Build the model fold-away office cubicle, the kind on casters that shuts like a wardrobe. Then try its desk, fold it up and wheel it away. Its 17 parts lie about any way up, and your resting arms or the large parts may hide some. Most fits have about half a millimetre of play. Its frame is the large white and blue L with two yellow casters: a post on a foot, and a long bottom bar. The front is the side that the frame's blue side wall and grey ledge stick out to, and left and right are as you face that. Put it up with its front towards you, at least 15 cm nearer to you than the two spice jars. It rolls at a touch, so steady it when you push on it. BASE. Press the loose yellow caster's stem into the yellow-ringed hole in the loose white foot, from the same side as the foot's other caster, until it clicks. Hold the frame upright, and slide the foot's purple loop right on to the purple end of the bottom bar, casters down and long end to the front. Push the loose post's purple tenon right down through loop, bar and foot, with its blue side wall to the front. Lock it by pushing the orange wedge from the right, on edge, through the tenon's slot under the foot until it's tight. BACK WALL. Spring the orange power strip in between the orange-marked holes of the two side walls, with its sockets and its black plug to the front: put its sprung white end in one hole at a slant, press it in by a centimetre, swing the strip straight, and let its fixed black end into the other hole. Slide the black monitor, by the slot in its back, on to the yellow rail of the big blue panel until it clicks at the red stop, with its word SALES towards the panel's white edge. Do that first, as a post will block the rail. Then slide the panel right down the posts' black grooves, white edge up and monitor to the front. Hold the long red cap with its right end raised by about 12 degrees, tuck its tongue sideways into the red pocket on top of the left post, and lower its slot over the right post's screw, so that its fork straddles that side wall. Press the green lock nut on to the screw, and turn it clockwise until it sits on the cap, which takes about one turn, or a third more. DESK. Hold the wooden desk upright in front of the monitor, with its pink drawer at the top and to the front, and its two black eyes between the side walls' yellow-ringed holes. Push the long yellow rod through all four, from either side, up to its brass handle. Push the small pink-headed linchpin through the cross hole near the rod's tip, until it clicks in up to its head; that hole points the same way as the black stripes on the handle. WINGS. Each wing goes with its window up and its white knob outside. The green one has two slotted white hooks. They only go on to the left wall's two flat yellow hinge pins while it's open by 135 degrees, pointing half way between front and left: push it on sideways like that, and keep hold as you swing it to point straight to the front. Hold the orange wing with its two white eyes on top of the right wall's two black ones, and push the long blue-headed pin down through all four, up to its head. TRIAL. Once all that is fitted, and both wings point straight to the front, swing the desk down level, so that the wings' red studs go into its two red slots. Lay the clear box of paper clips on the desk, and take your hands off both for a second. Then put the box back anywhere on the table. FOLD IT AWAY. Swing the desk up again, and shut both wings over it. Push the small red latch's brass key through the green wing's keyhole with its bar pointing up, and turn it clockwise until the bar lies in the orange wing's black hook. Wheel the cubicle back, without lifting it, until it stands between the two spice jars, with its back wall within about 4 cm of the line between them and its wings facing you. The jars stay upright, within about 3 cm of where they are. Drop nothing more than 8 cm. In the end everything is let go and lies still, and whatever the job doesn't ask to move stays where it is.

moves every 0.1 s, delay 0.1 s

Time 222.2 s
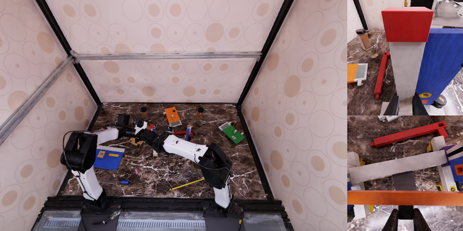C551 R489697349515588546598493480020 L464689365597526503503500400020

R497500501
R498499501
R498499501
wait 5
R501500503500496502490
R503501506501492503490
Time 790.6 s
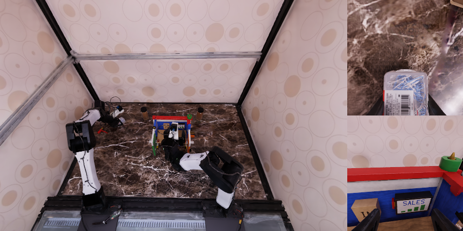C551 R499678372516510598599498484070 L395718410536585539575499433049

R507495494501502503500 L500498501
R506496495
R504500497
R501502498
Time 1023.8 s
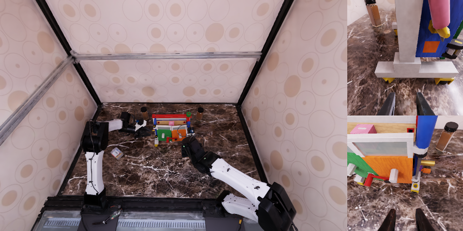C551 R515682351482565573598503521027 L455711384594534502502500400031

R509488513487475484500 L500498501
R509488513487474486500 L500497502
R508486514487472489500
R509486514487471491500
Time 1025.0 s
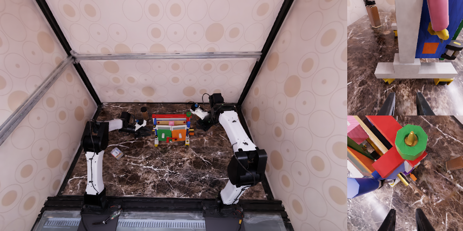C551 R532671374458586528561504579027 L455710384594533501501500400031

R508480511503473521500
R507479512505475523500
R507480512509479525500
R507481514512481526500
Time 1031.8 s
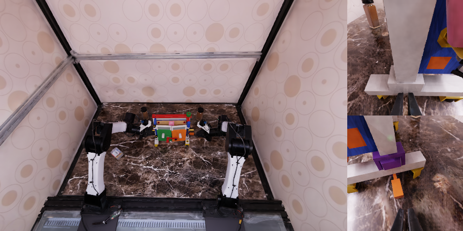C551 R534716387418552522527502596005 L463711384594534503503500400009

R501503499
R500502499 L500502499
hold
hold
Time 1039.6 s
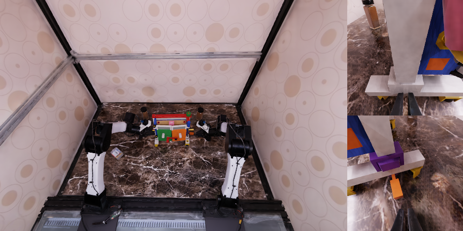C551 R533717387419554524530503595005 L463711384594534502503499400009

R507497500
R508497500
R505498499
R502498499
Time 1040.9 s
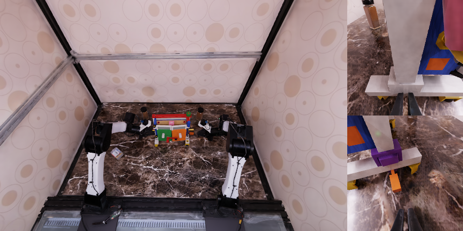C551 R536716387419554523529503596005 L463711384594534502503500400009

R512499500500500500532 L486500500
R507492493501506501517 L476496495500498501500
R499486484502513501500 L466494490498495502500
R490480478502516501500 L463488480497490503500
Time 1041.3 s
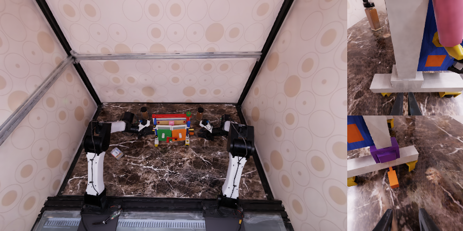C551 R538718383420554525533506594036 L458711384594534504504502400009

R488467487507518500500 L465479473497488503500
R488464499510518499500 L468474471498486504500
R491474502508515498500 L476480484499488504500
R493479501506516499500 L475485485498487505500
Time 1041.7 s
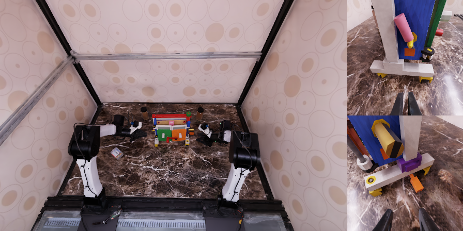C551 R533709375422551537545504589036 L449701375593534514514501401009

R493480498506518499500 L473488483496485505500
R490477492506519499500 L468487476495483506500
R493476498507516499500 L473488483496485505500
R495474502508517499500 L473487483497485505500
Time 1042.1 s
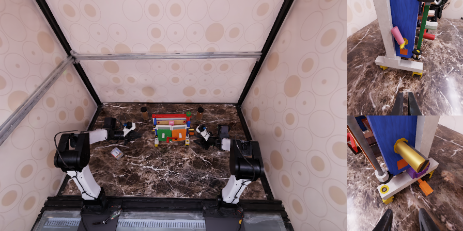C551 R528705370427551546555504583036 L441694368590536525527501404009

R496476500507518500500 L473491480495484505500
R493477493506519500500 L468491473494482505500
R495478497506517500500 L473493479495485505500
R497476499507519500500 L474494478494484504500
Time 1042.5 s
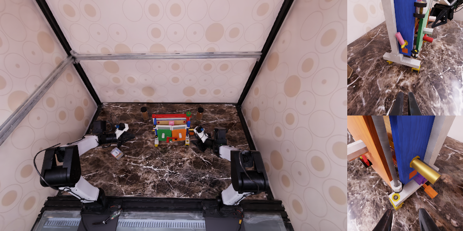C551 R524700366433549555564502577036 L434687362585537538539504408009

R497476498507520501500 L473498475491484504500
R494475492507521501500 L469497469490481504500
R498476496507519501500 L474498475491484503500
R500475497507521502500 L476499472491484503500
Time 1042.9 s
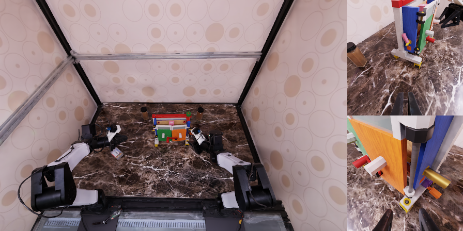C551 R519695362440548564573500569036 L426680355577539550552506415009

R500477496507523502500 L475502469489484502500
R497476491507523503500 L471500465489482503500
R501477495507521503500 L477502471490485502500
R505478496506523503500 L479502470489486502500
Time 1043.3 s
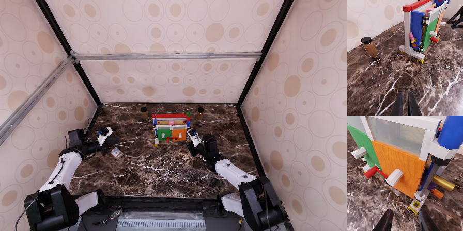C551 R514689357447544572580499560036 L418674348568541561565506424009

R505481494504524503500 L478503468488485502500
R502480488504525503500 L473497465489483502500
R507482492504523503500 L480496471492487502500
R507478491505527504500 L489501481493492502500
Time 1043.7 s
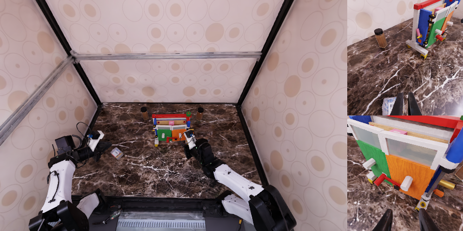C551 R509685352456544578587498550036 L410671340557544569576504435009

R505472488506530505500 L498509489492497500500
R503469490507527505500 L499510493493498500500
R504470500510530507500 L497509496495498501500
R505477507511533507500 L496508497496498502500
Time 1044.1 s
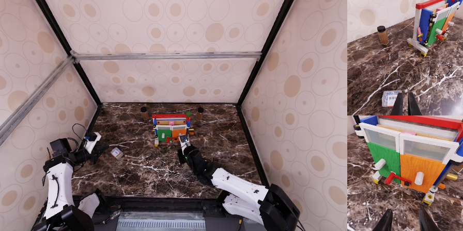C551 R505682347469543585593497536036 L411671337557546568576501435009

R505489514510528506500 L496507498496498502500
R508492518510521507500 L496506498496498501500
R514488523510517509500 L497504499497498501500
R511484522510513510500 L498502500
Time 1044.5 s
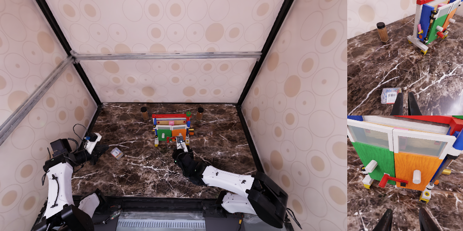C551 R504686349483543589597494522036 L410673337556549567577499436009

R509485518510510509500
R507486515509508508500
R506487514509507507500
R506490513508506507500
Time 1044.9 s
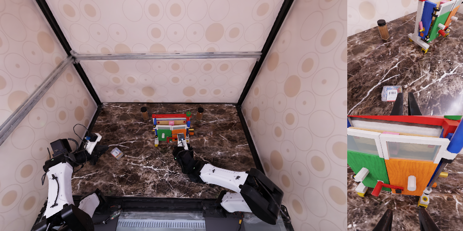C551 R504686352485540590598496518036 L409673337555550567577500437009

R505492512507505506500
R505492510507505505500
R506491507506505505500
R506489505506504504500
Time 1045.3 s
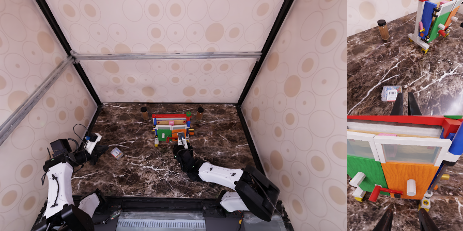C551 R504687355486540591599497517036 L409673337555550567578499437009

R507488504506505504500
R507488504506505504500
R507488504506505504500
R507489503506505504500
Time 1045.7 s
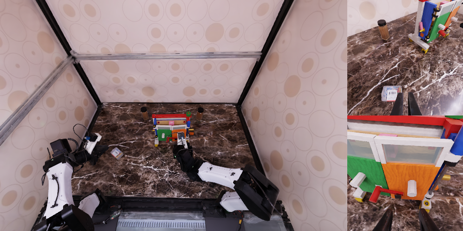C551 R504687355485538591599498517036 L409673337555550567578499437009

R507491503505504503500
R505492502503503503500
R503493501502502502500
R501496500
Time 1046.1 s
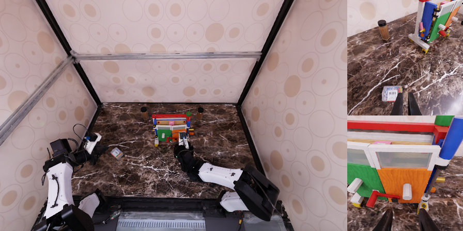C551 R505685356488534593599500513036 L409673337555549568578500437009

hold
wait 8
R499503505
R498506510
R497508515
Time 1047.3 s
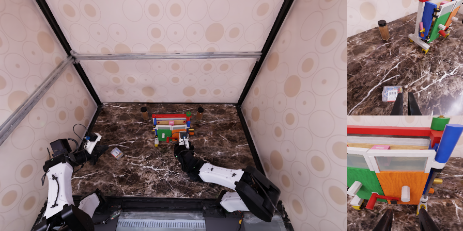C551 R506685356489534593599500512036 L409673337555549568578500437009

R495507518
R493501518502499501500
R492496518503499502500
R492494516503499502500
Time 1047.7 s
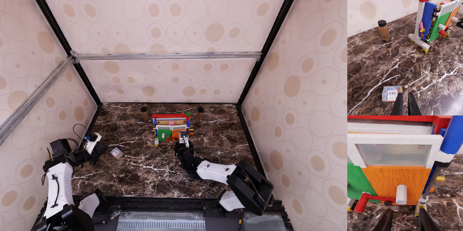C551 R507689360491537593599499511036 L409673337555549568578500437009

R493494515503499502500
R493495514503499502500
R493496515502498501500
R493496515
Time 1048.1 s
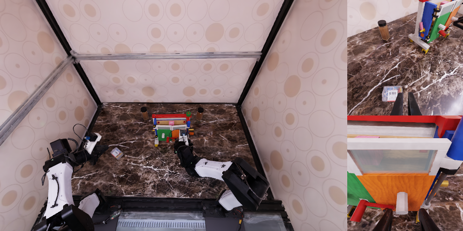C551 R506690363491536593599499510036 L409673337555549568578500437009

R493495512502498501500
R494495508502498501500
R494495506
R495495506
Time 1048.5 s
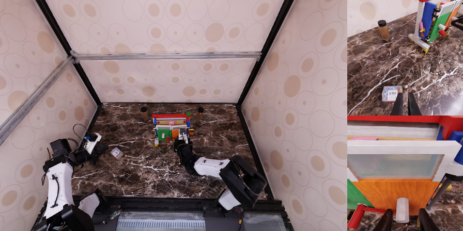C551 R506690365490536593599500510036 L409673337555549568578500437009

R495495505
R495495505
R496496505
R498497503
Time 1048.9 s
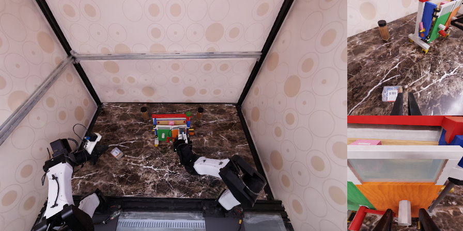C551 R505689366489535593599500511036 L409673337555549568578500437009

R499499502
hold
R500500500500500500465
R500500500500500500465
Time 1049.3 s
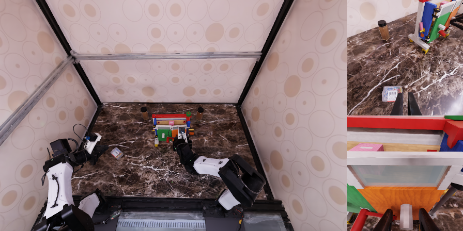C551 R504689366489534593599500512016 L409673337555549568578500437009

R500500500500500500485
R500500500500500500487
R500500499500500500487
R500500500500500500487
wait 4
R500500501
R500500502
R500500505500501500490
R499500508500502500490
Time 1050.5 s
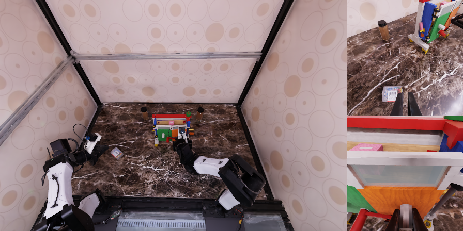C551 R504689367489534593599500512015 L409673337555549568578500437009

R499500513500503501490
R499500515500503501490
R499500518500504501490
R499500519500504500490
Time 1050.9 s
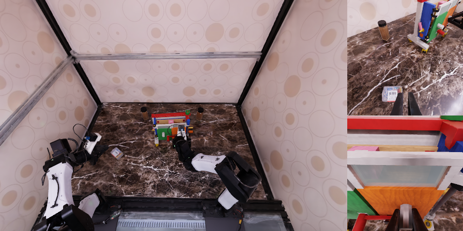C551 R504689371491534594600500509015 L409673337555549568578500437009

R499500523500505500490
R502500525500507500490
R504500527500507500490
R506500528500508500490
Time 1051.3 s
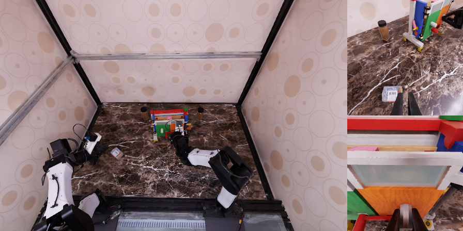C551 R501689379493534594600500507015 L409673337555549568578500437009

R507500529500507500490
R508500530500506500490
R509500530500505500490
R510500530500505499490
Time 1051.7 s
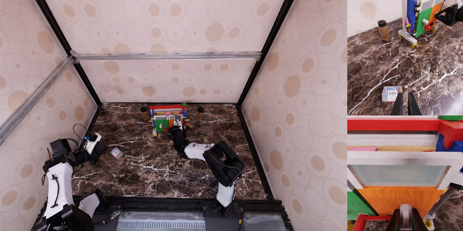C551 R499689388494534594600501506015 L409673337555549568578500437009

R509500529500505499490
R509500528500505499490
R509500525500504499490
R509500522500504499490
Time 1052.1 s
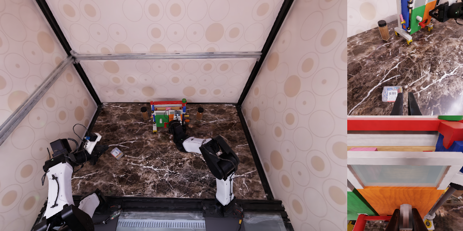C551 R499689397495534594600501505015 L409673337555549568578500437009

R508500516500504499490
R508500514500504499490
R508500512500504499490
R507500512500504499490
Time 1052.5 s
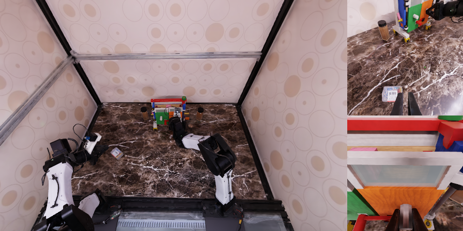C551 R499689401496534594600501504015 L409673337555549568578500437009

R507500510500503499490
R507500510500503499490
R507500510500503499490
R507500509500503499490
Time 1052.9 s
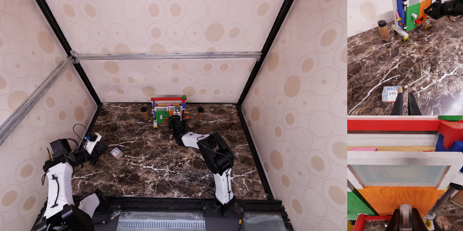C551 R499689404496534594600501503015 L409673337555549568578500437009

R506500508
R506500506
R506500505
R506500504
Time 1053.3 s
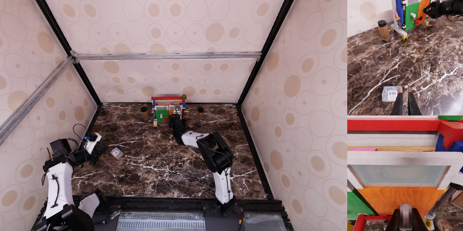C551 R499689405497534594600501503015 L409673337555549568578500437009

R506500503
R506500503
R506500503
R506500502
R506500502
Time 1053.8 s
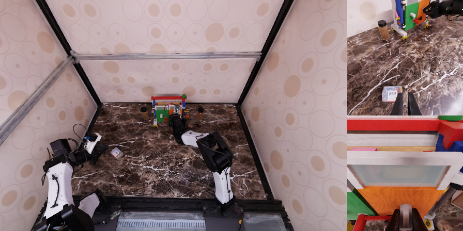C551 R499689405497534594600501503015 L409673337555549568578500437009

R506500501
R506500501
R505500501
R505500501
R505500501
R504500501
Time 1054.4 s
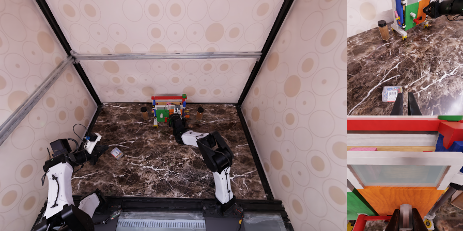C551 R499689406497534594600501502015 L409673337555549568578500437009

R503500500
hold
hold
R499500498
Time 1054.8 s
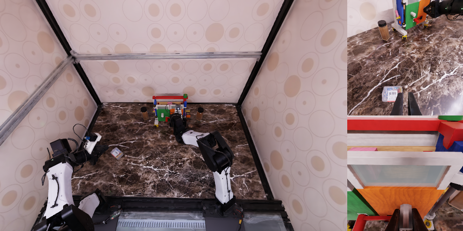C551 R501689406499534594600500501015 L409673337555549568578500437009

R498500498
R497500498
R497500499
R497500499
